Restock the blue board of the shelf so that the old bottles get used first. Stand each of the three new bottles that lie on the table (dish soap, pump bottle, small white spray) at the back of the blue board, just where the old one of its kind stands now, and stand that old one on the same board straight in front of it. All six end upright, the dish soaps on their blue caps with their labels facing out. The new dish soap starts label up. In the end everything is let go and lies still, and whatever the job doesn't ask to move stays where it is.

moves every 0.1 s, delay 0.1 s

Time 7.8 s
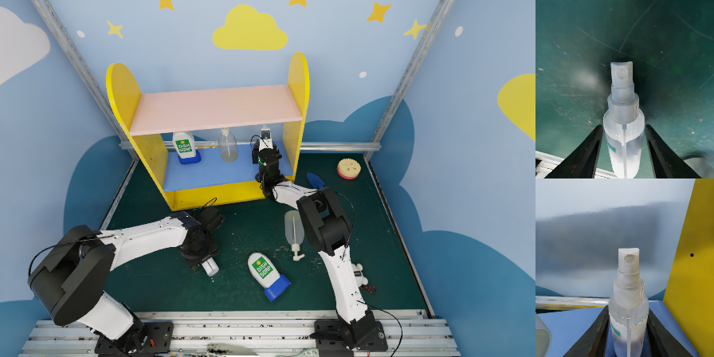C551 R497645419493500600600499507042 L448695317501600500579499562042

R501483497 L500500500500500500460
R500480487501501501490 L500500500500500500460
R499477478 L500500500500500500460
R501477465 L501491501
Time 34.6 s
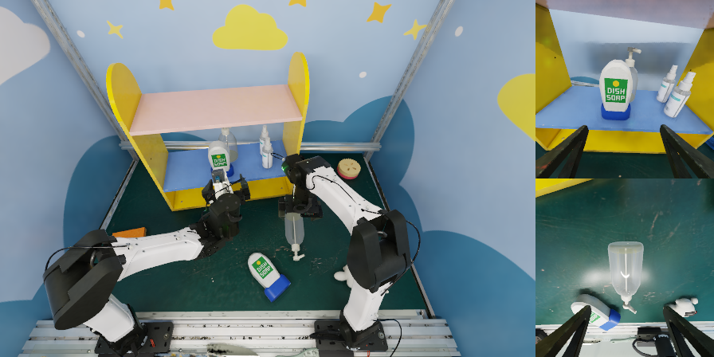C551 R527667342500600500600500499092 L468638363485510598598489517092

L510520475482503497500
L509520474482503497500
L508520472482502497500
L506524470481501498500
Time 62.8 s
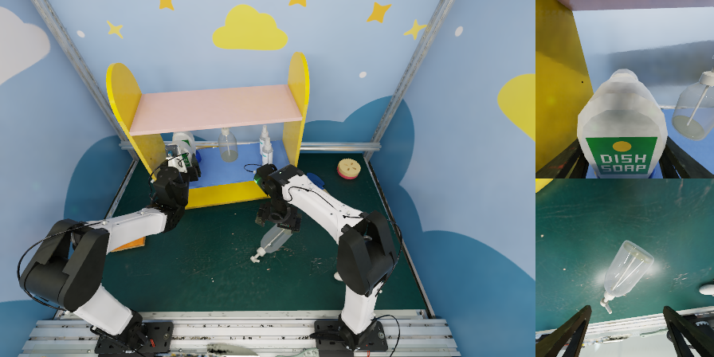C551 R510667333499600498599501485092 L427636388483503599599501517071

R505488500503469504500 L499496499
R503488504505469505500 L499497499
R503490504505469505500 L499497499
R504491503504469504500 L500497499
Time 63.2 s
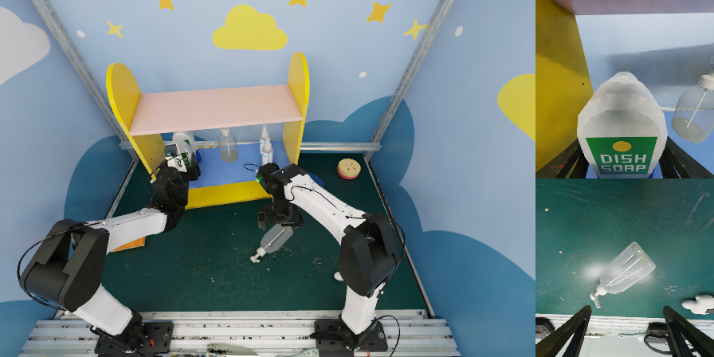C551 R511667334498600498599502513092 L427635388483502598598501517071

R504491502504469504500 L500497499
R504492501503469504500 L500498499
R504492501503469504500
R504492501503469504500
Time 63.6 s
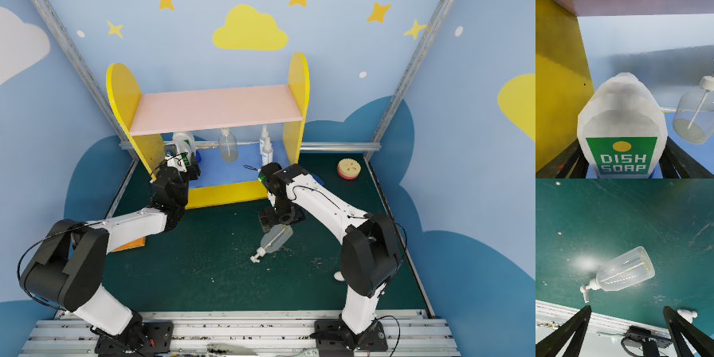C551 R512667334498600498592502540092 L427635388482502598598501518071

R503492501503469505500
R503493500503469505500
R503492500503469505500
R503492500503469505500
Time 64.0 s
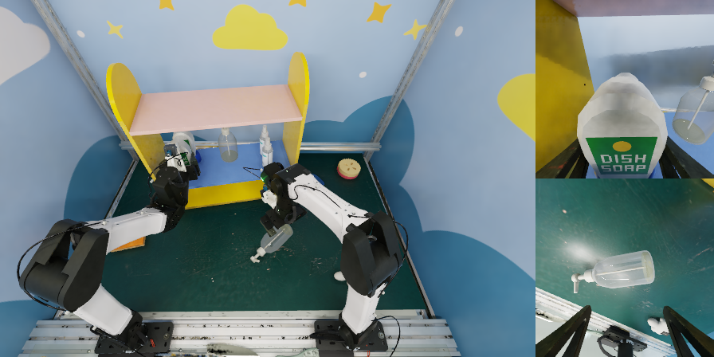C551 R514668334498600497577504564092 L427635387482502598598500518071

R503491501503469505500
R504492500503469505500
R505492498501469504500 L501502500
R506492494500469504500 L501502500
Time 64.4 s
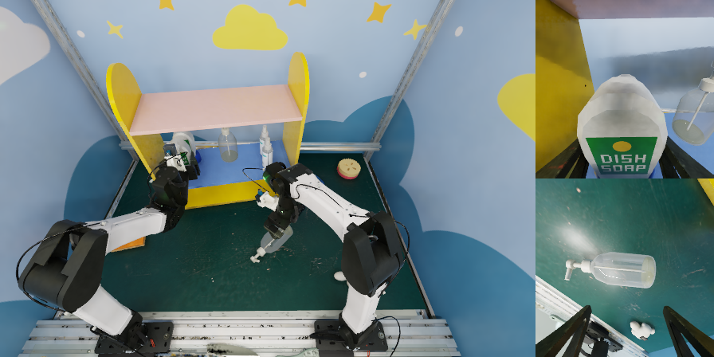C551 R515668335497600497556504582092 L427634387482501598598500518071

R506491495500469504500
R505492496501469504500
R505492495501469504500
R505492495501469505500 L500502501
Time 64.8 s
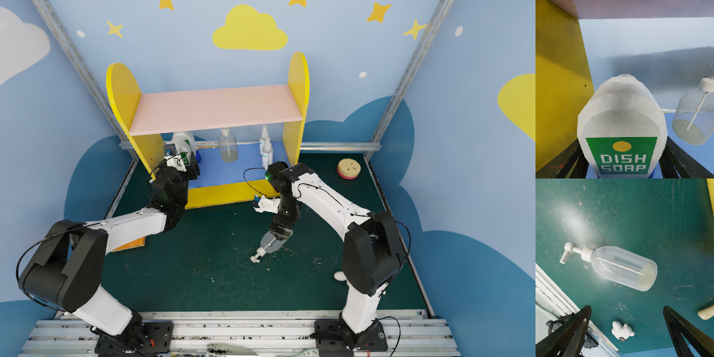C551 R516668335497600496531505595092 L427634387482501598598500518071

R505492495501469505500
R505492496501470505500
R505492497501470505500
R505492497501469504500
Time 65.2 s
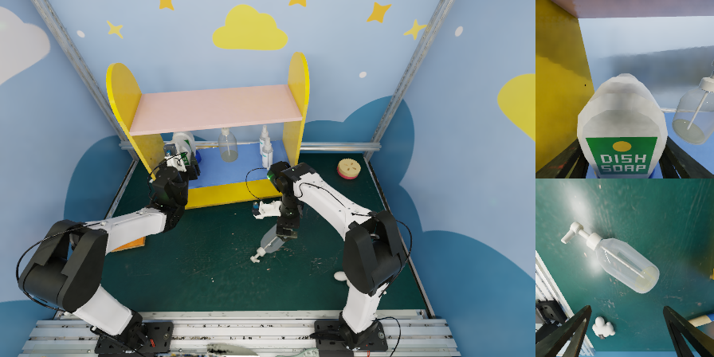C551 R517669335496600495504505600092 L427634387482502598598501518071

R505492497502469504500
R505492497502469504500
R504492497502469504500
R504492497502469504500
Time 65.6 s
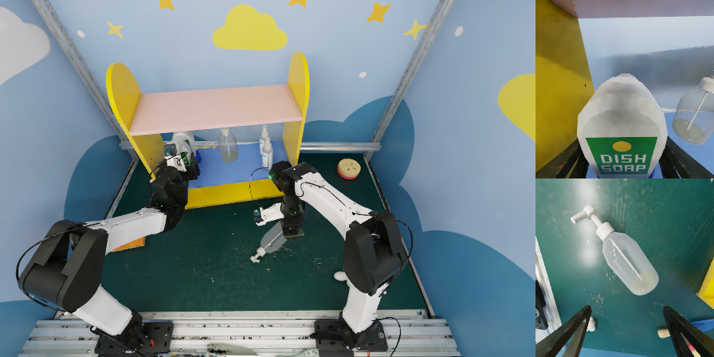C551 R518669336496600495476504597092 L427634387482502598598500518071

R503492497502469504500
R503493497502468504500
R502493496501470504500
R502493496501471504500
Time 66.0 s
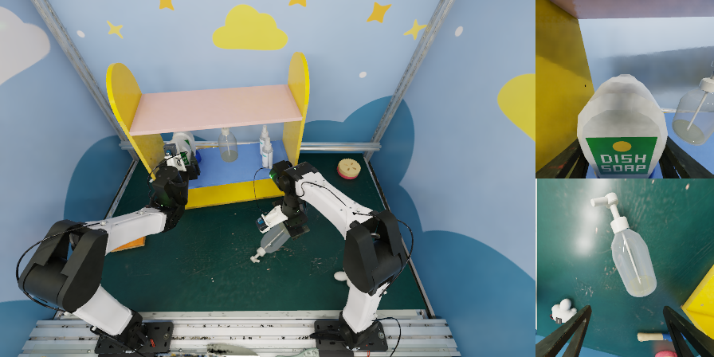C551 R518669336496600495450502586092 L427634387482501598598500518071

R502493496501479504500
R502493496500487504500
R502493496500493504500
R502493496500496503500
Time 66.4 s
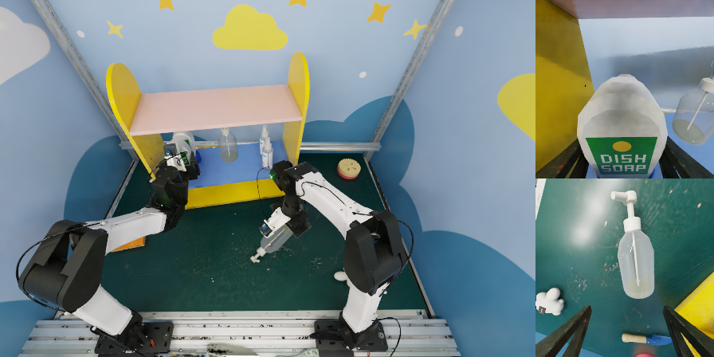C551 R518669336496600495437501578092 L427634387482501598598500518071

R501493496500497503500
R501493496500498503500
R501493496500498503500
R501495497
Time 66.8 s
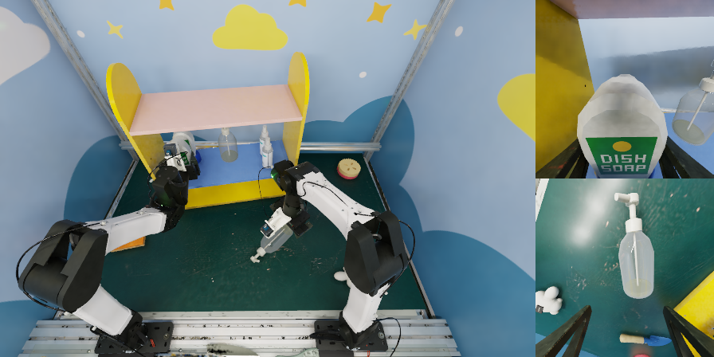C551 R518668336494600496435500576092 L427634387482501598598501518071

R501497497
R501500498
R501501498
R501501498
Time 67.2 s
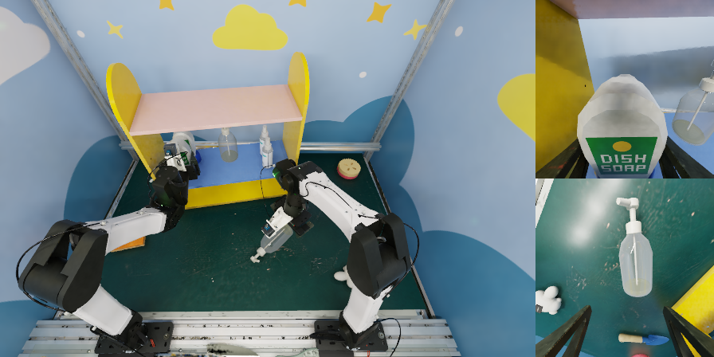C551 R518667335493600496435499576092 L427634387482501598598501518071

hold
hold
hold
hold
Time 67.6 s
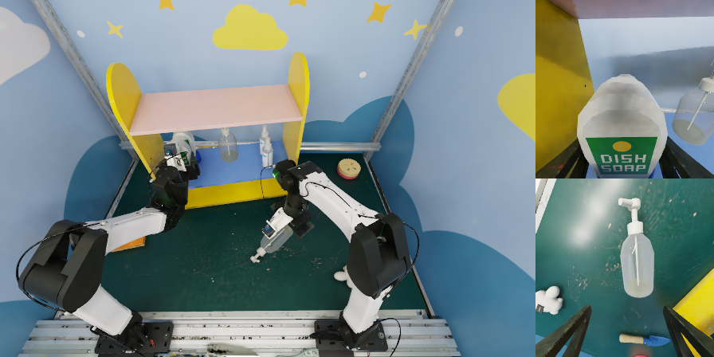C551 R518667335493600495435499576092 L427634388482501598598501518071

hold
L500507503
L501513507
L501515508
L500512507
L499503504503501498490
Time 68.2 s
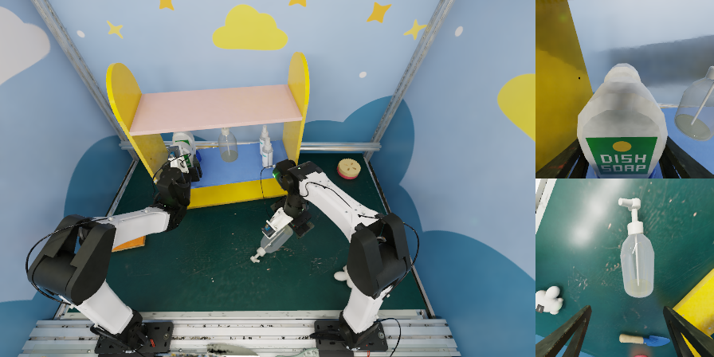C551 R518667335493600495435499576092 L427639389482504598598502518071

L499504502
L499504501
L499503501
L498504500
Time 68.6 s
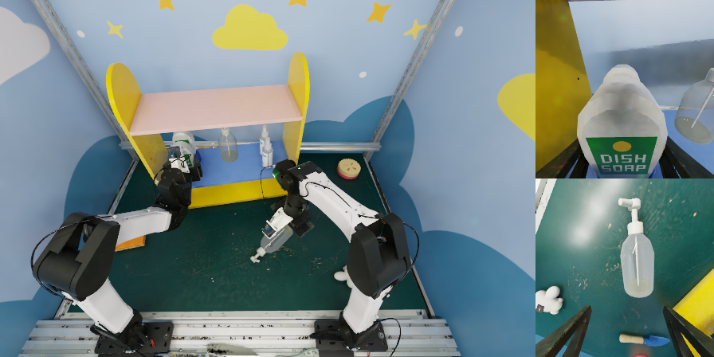C551 R518667335493600495435499576092 L427639390482502598598501518071

L498504500
L499504500
L499503500
L500503499500500500523
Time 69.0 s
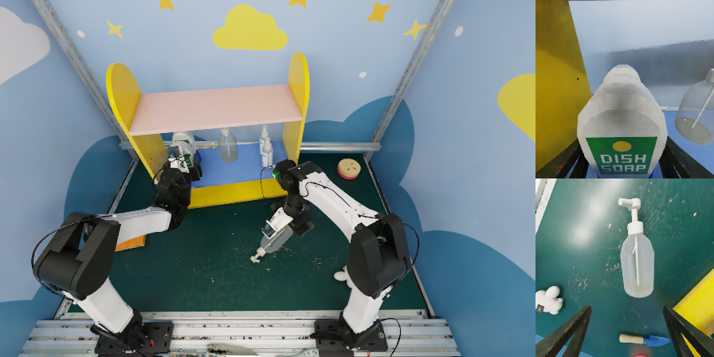C551 R518667335493600495435499576092 L427639390483501598598500517071

L500504499499500500523
L500504499499500500520
L500509499497500501500
L501511491496499501500
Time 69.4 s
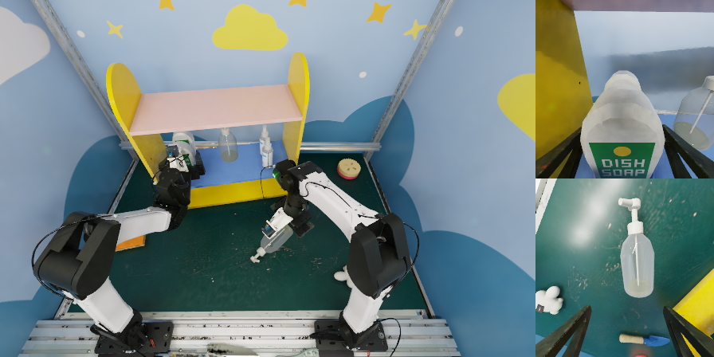C551 R518667335493600495435499576092 L427637390483498598598498517092

L503510484495499501500
L504508475496499501500
L504498470
L506492462
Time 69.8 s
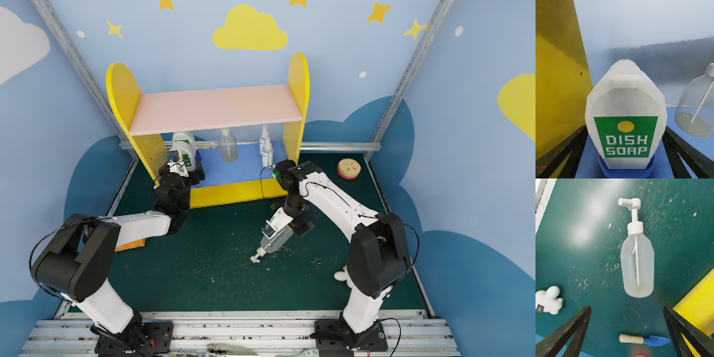C551 R518667335493600495435499576092 L427641385483502598598500517092

L507491457
L505495464
L509498471
L514501476500497500500
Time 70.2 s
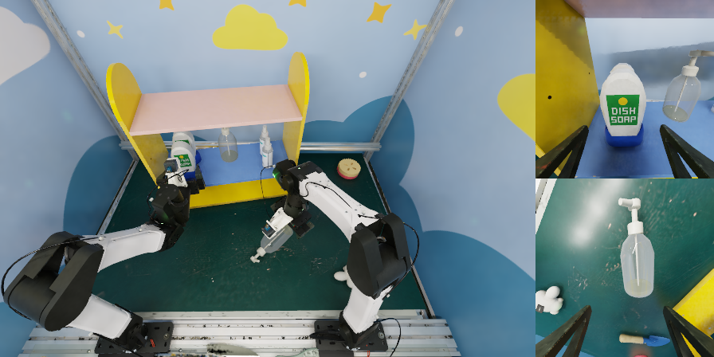C551 R518667335493600495435499576092 L430638375483500599599499517092

L526505485500497501500
L533504495501497502500
L537504504501496503500
L524504507500496504500
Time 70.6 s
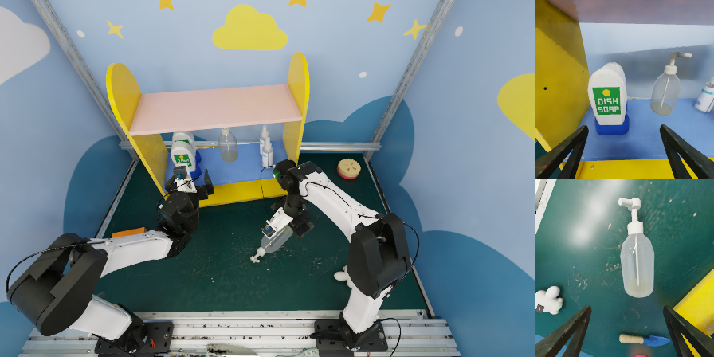C551 R518667335493600495435499576092 L441640372485499599599499515092

L525502508501496503500
L527501509502496502500
L537503513502497502500
L542506515502498502500
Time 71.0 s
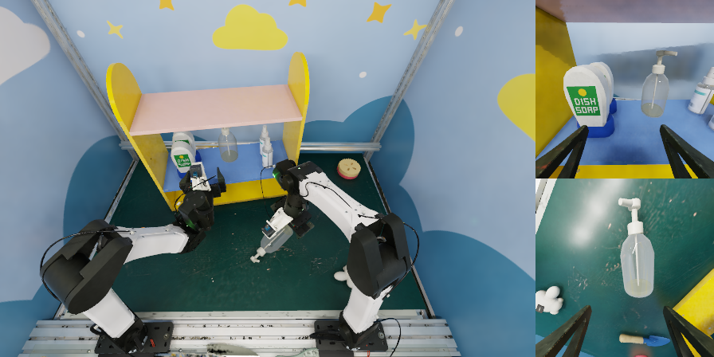C551 R518667335493600495435499576092 L451640376484496599599499516092

L539506517502497502500
L536506519502497501500
L523505512500497501500
L515506515499498503500
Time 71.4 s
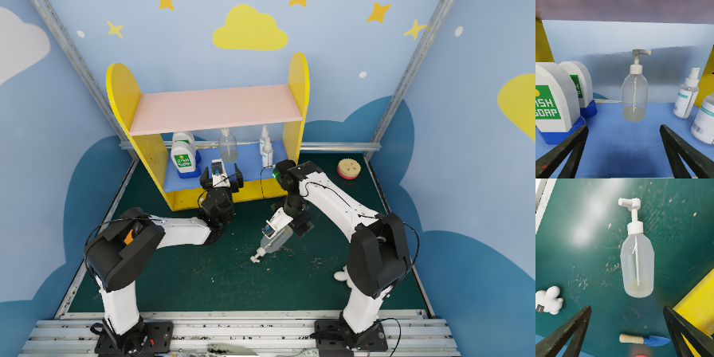C551 R518667335493600495435499576092 L463642382483492598599497516092

L509507518498498504500
L510509522497499505500
L508512521496500506500
L505513516495500506500
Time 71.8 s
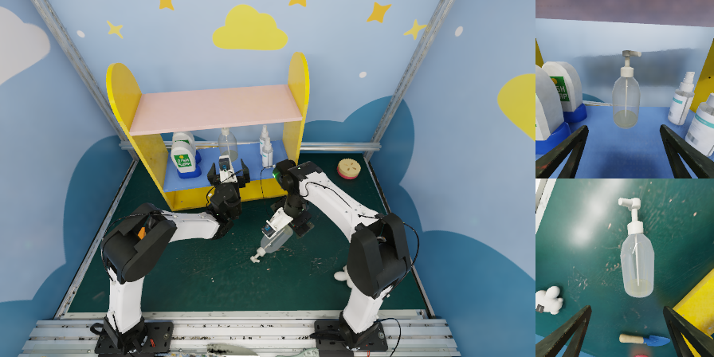C551 R518667335493600495435499576092 L466641387483490598598495517092

L503511515495501506500
L503510513496501506500
L503509513496501505500
L503510513496500505500
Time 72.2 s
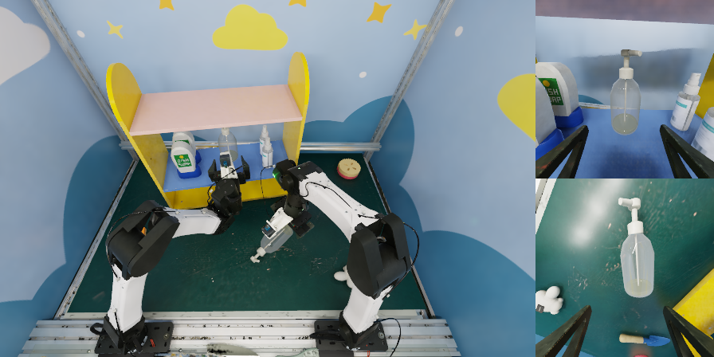C551 R518667335493600495435499576092 L466641390482490598598495517092

L503509512496500505500
L503509512496500505500
L502510511495501505500
L503511508495501505500
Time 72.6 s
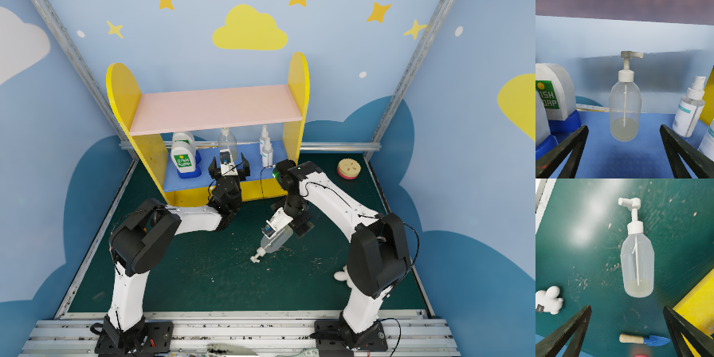C551 R518667335493600495435499576092 L465640393482489598598495518092

L503512506495501505500
L505512504495501505500
L505512504495501505500
L504511504495500505500
L504511504495500505500
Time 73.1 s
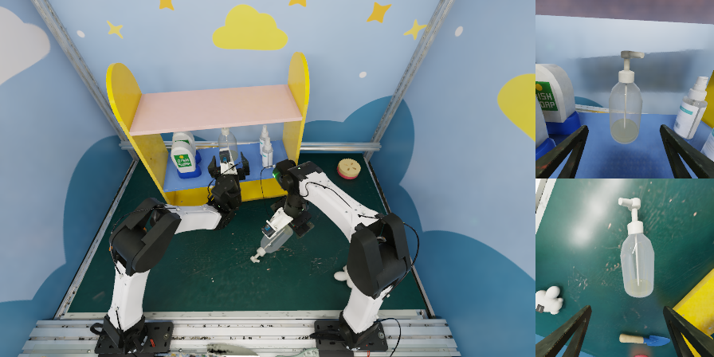C551 R518667335493600495435499576092 L465641394482489598598495517092

L504510503496500504500
L502508502497500503500
L502504501
hold
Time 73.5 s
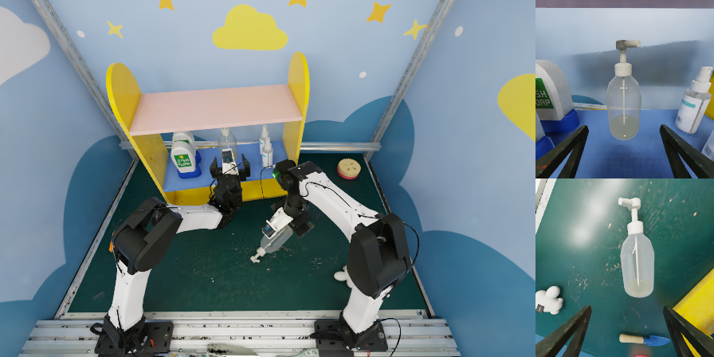C551 R518667335493600495435499576092 L466644395483492598598500517092

L501498500
L500498499
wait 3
R489500500499497499500 L498500508500501500500
R479500499499494499500 L496501518
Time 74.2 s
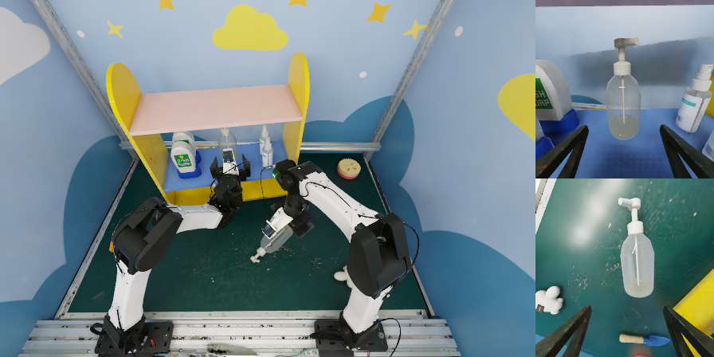C551 R518667335493600495435499576092 L466644395483492598599500517092

R471500501499492499500 L492501532
R467501501499491500500 L488502541
R479501501499494500500 L491504531
R490512500 L494505525
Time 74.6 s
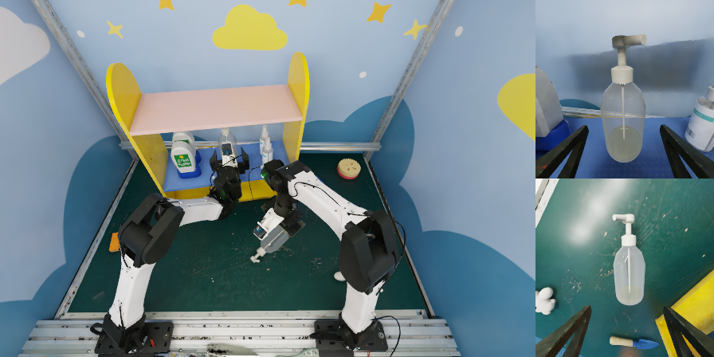C551 R509667335494600495428499570092 L463643406482491598598500518092

R497523499 L498505522
R498522500 L499504522
R497515502 L495504520
R495506505 L494503513
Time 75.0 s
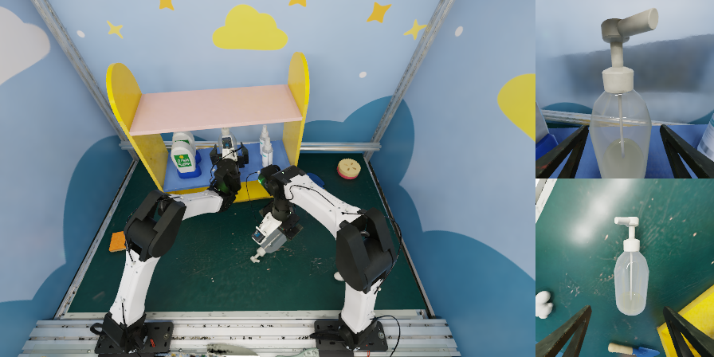C551 R510671334495600493428501569092 L463643412483492598599501517092

R495505504 L497501508500499499500
R497505502 L499500505
R497505502 L500500503
R498505501 L499501502
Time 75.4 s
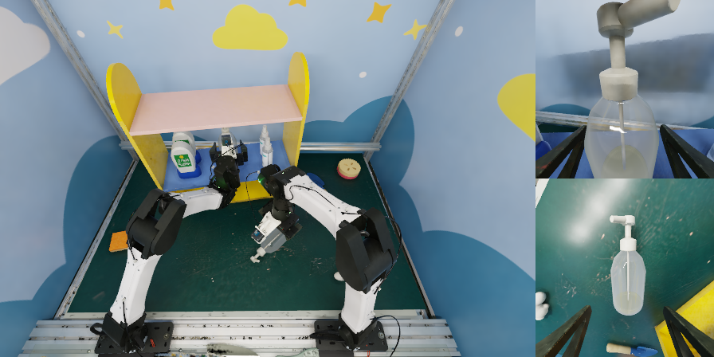C551 R509671335494600495428499569092 L463643414483492598599501517092

R498504500 L498501501
R499502500 L498501501
L498501501
L498501501499500499460
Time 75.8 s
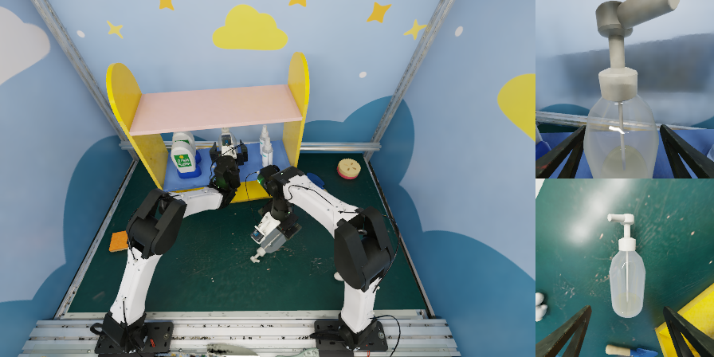C551 R509672335494600494428500569092 L463643414483492598599501517092

L498501501499500499460
L498500501500500499460
L499500501500500499460
L498491499500500499460
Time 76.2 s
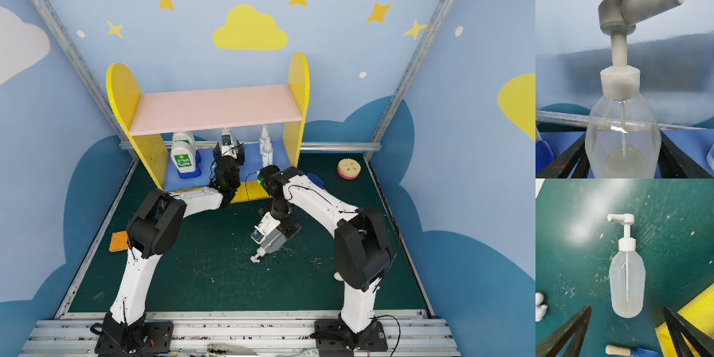C551 R509672335494600494428500569092 L463643414483492598599500517068

L498482497501500499460
L501479487
L504476476502498499490
L504477462
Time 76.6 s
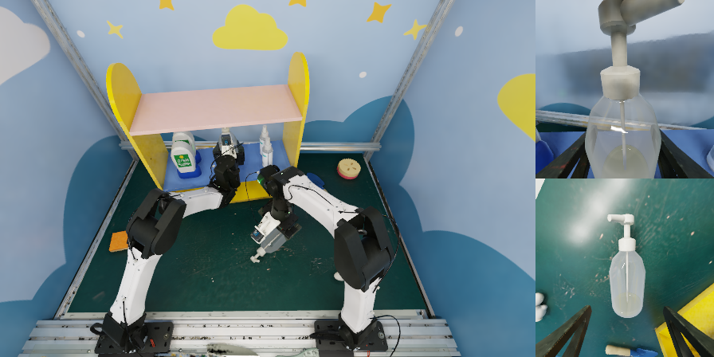C551 R509672335494600494428500569092 L462643413483493598598500517068

L504477451502498500490
L504476458503499499490
L497477459504498499490
L487477459505497498490
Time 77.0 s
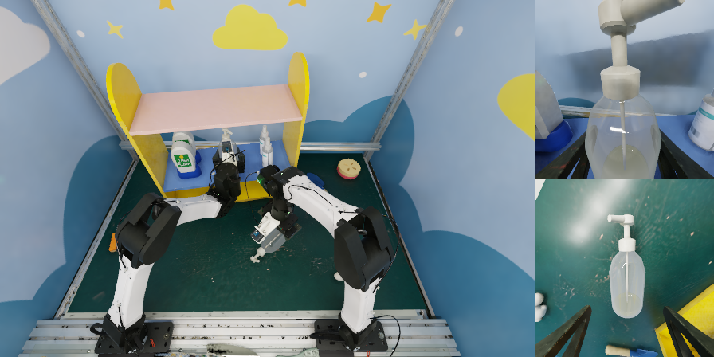C551 R509672335494600494428500569092 L465643402483495598599502517068

L483477459505497498490
L478477459505496498490
L477477458506496497490
L475477457506497497490
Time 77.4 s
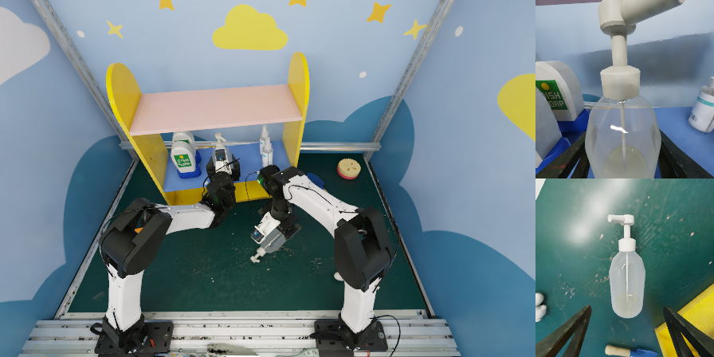C551 R509672335494600494428500569092 L459643393480496598598502520068

L470477459506496497490
L465477462506496497490
L462477464507495497490
L470477472507496497490
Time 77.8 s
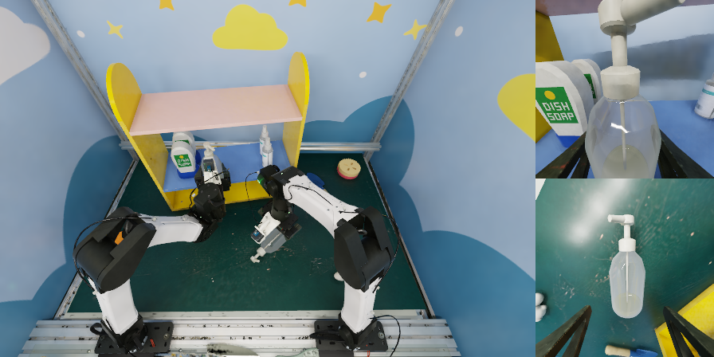C551 R509672335494600494428500569092 L450643380478497598598503522068

L468478471507496497490
L468479468507497497490
L466480462507497497490
L467480464507497497490
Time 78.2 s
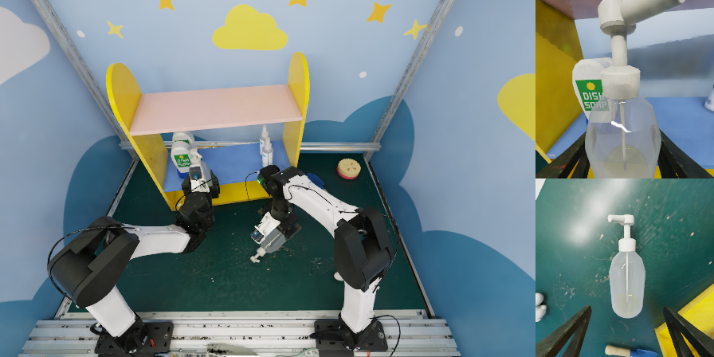C551 R509672335494600494428500569092 L441643372475497597597503525068

L471481468507497498490
L475483472506497498490
L479485476506498498490
L481485479505498498490
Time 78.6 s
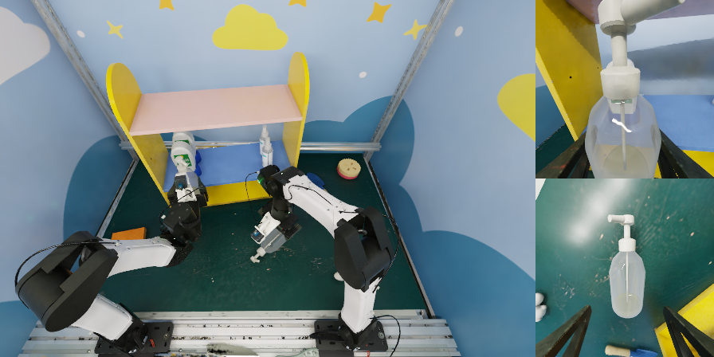C551 R509672335494600494428500569092 L434642365474497596596503526068

L485486483505498499490
L487486485505498499490
L489488486505499499490
L489489486505498499490
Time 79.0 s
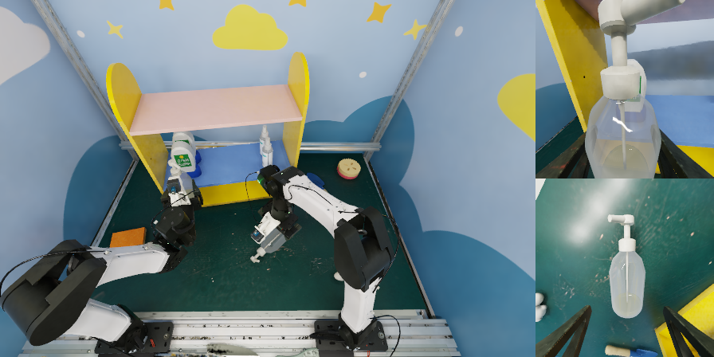C551 R509672335494600494428500569092 L431642361473496596596503528068

L488488486505498499490
L489486486505499498490
L489485486506499498490
L491486488505499498490
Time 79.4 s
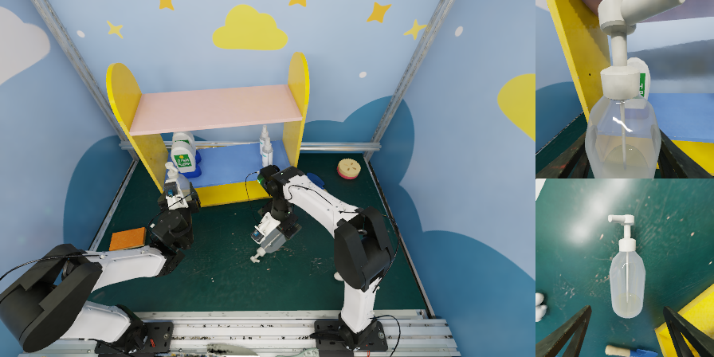C551 R509672335494600494428500569092 L428641359472496596596502528068

L493489491504499499490
L494490492504499499490
L495491493504499499490
L495491493504499499490
L495491493504499499490
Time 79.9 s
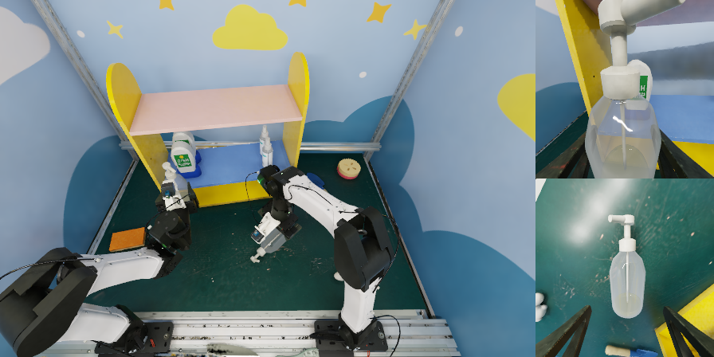C551 R509672335494600494428500569092 L428641358472496596596502528068

L495490494504499499490
L497490496504499499490
L498494498
L499498499
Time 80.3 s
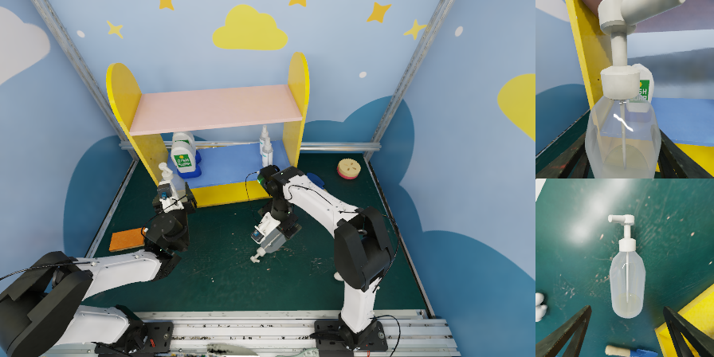C551 R509672335494600494428500569092 L427638357471492595596500529068

hold
L500502500
L500502500
L500502500
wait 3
R499507500500502499500
R498514499500503499500
R496524498
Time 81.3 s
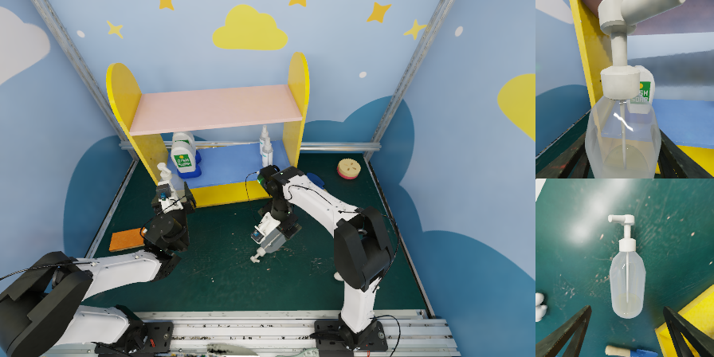C551 R509673335494600494428500569092 L427638357471492595596500529068

R495532497500501499500
R495533498
R495530501
R496524503503501501500
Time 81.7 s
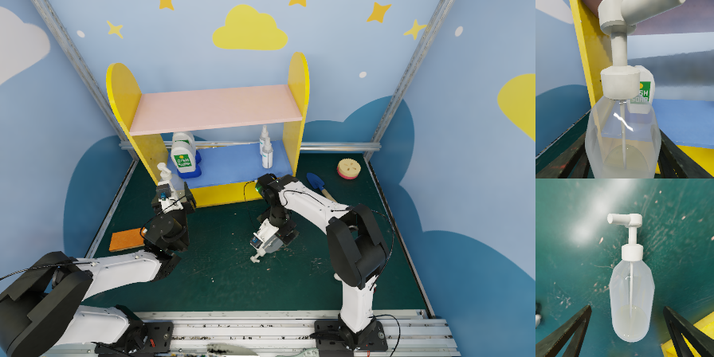C551 R508683332496599491427504569092 L427638357471492595596500529068

R496520504503501501500
R496518504
R497517503
R498516502
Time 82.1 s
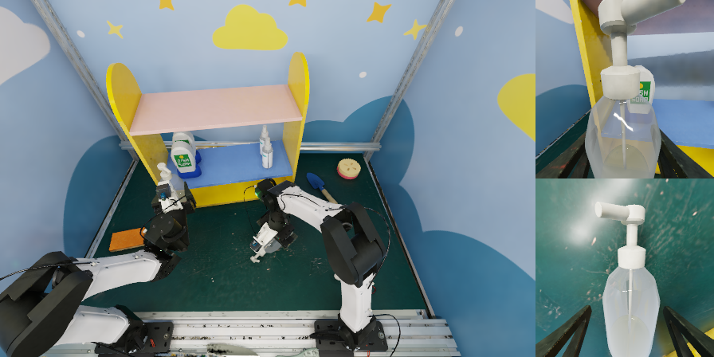C551 R508688333495600492427502568092 L427638357471492595596500529068

R499514501
R499512501
R499510501
R499508501
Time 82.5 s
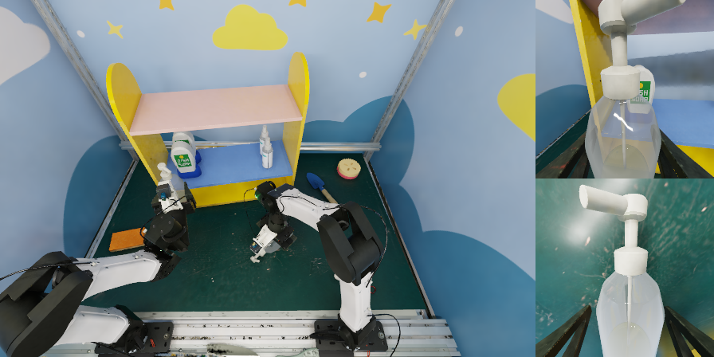C551 R507691333495600492427502568092 L427638357471492595596500529068

R499506501
R500505500
R500504500
R501504499
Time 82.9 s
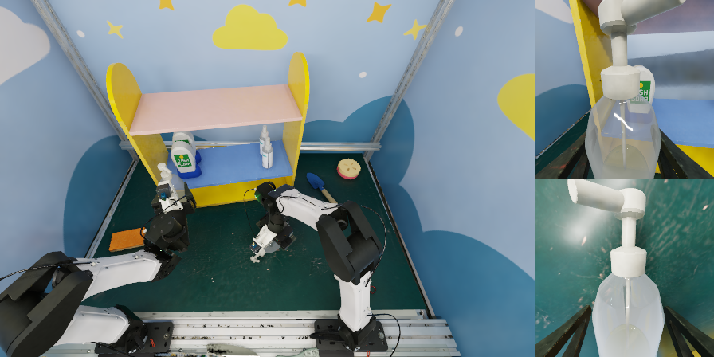C551 R507691333495600493427501568092 L427639357471492595596500529068

R501504499
R501503499
hold
R500500501501501500460
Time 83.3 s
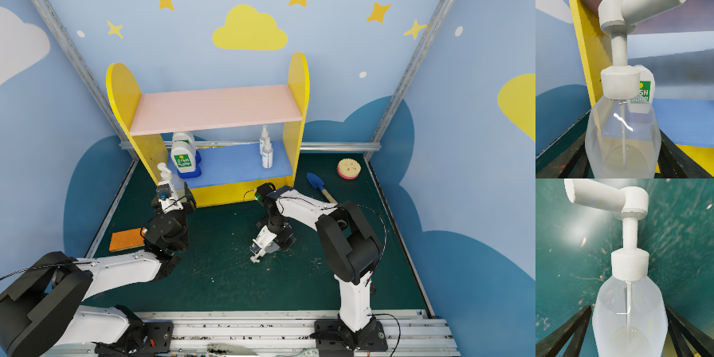C551 R507692333495600493428501569092 L427639357471492595596500529068

R501501501501501500460
R501500500501500500460
R501500501501500500460
R501490501501500500460
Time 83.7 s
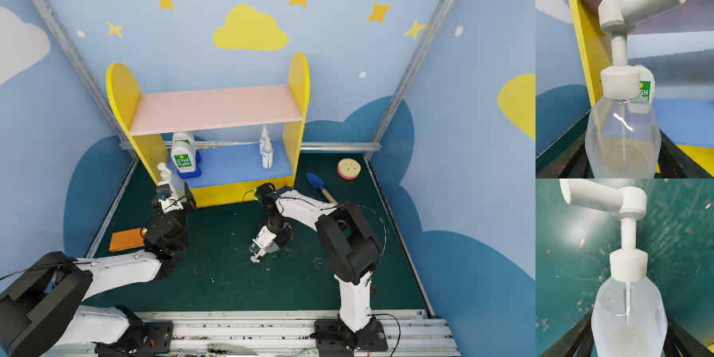C551 R507692333495600493428501569069 L427639357471492595596500529068

R500480502502500501460
R503470504
R506461506
R503446509504504505490
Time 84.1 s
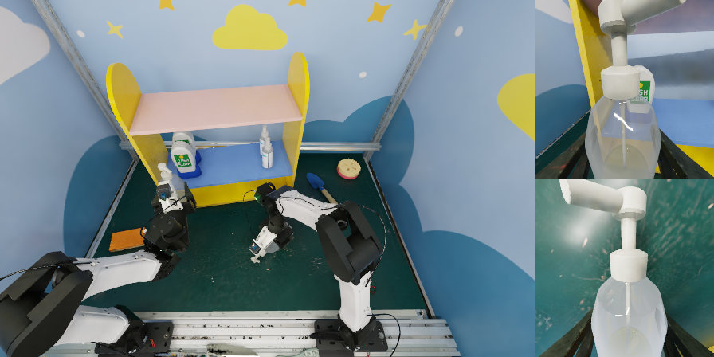C551 R508690333496600492428503569069 L427639357471492595596500529068

R499436511505509509490
R495442512507513514490
R490453512508517517490
R486463511508518520490
